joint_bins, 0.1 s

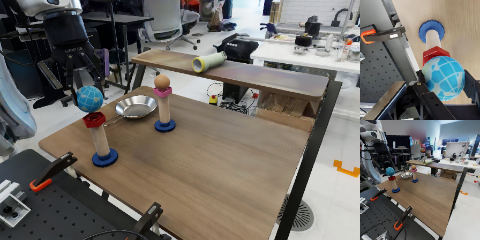R joints 34 7 -12 -138 -17 131 139, 421 122 168, -10 -31 -95, 97 -24 -3, 49. Camera 185 -321 401, 65 53 -55, 61 -79 -4

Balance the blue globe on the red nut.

128 128 128 128 128 128 128 28
